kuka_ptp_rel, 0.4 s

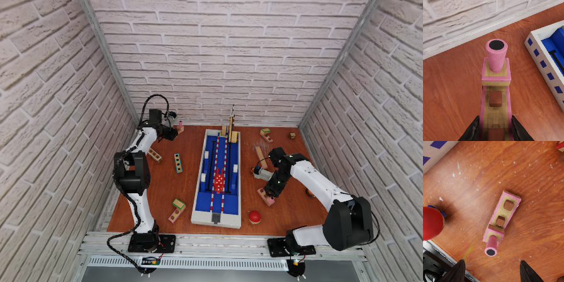R joints 11 81 60 -69 -4 -38, 218 -235 110, -4 8 -100, 80 -60 -8, 55. L joints 2 115 96 -33 20 21, 530 270 155, 59 -32 -75, -44 -90 3, 31. Camera -118 50 890, 63 1 -78, 2 -100 1

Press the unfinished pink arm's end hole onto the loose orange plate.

R: PTP_REL {A1 2.57, A2 4.97, A3 -0.94, A4 4.35, A5 2.29, A6 12.73}
R: GRIP(55.2)
L: PTP_REL {A1 -3.23, A2 4.08, A3 6.61, A4 -12.07, A5 10.60, A6 18.53}
L: GRIP(0.0)
